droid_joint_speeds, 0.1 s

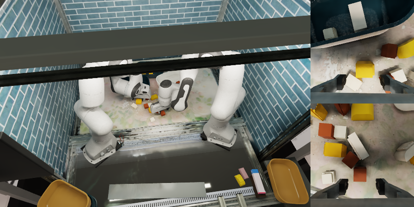R joints -13 14 14 -159 -25 173 106, 185 -46 57, 0 1 -100, 29 -96 -1, 52. L joints 3 15 10 -156 -12 171 27, 310 131 55, 0 1 -100, -20 -98 -2, 65. Camera -571 113 1191, 59 -8 -81, -13 -99 0

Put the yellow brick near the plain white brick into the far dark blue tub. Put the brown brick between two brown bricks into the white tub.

[0.02, 0.00, -0.02, 0.00, 0.00, 0.01, 0.01, 0.33, -0.02, -0.02, 0.01, -0.01, -0.02, -0.01, 0.00, 0.17]
